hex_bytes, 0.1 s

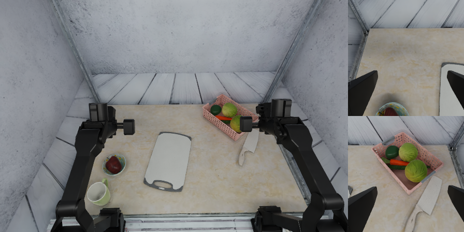R 353 592 491, 0 65 76, 100 -2 2, 86. L -256 594 478, -2 65 76, 100 2 1, 86. Camera 888, -1 75 66, 100 1 0

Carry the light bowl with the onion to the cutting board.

8008008008008008000007B97CE80D80E7897F5771
